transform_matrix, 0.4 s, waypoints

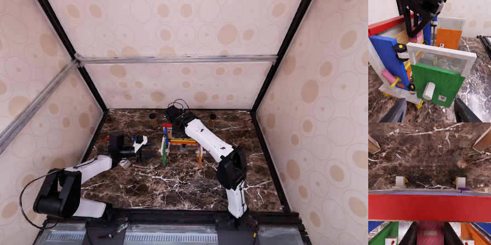R 378 -47 198, 47 -1 -88, -3 -100 -1, 30. L 297 108 162, 25 -93 -26, -97 -26 0, 63. Camera -121 -72 885, 64 2 -77, 2 -100 -1
right matrix: 0.883 -0.033 0.468 0.378 -0.031 -0.999 -0.010 -0.047 0.468 -0.006 -0.884 0.198; gripper: 0.030
left matrix: 0.067 -0.967 0.248 0.297 -0.255 -0.257 -0.932 0.108 0.965 0.000 -0.264 0.162; gripper: 0.063

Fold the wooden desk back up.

right matrix: 0.891 -0.033 0.454 0.379 -0.033 -0.999 -0.009 -0.047 0.454 -0.006 -0.891 0.195; gripper: 0.028
left matrix: 0.067 -0.967 0.247 0.297 -0.255 -0.256 -0.932 0.108 0.965 -0.001 -0.263 0.162; gripper: 0.064
